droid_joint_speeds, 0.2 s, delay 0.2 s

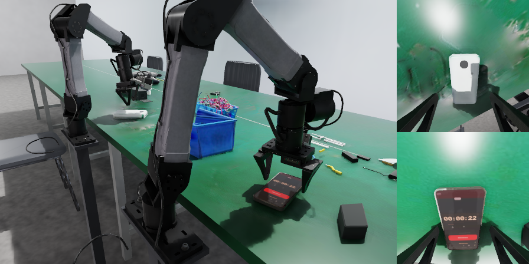R joints -13 101 64 -50 1 -26, 303 -377 30, 4 -1 -100, 21 -98 2, 91. L joints 25 91 65 -61 7 66, 262 417 80, 9 -8 -99, -65 -76 0, 92. Camera -200 -702 361, 56 75 -35, 80 -60 0

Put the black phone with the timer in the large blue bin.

[0.01, -0.01, 0.00, 0.00, 0.00, 0.00, 0.00, 0.00, 0.00, 0.00, 0.00, 0.00, 0.00, 0.00]
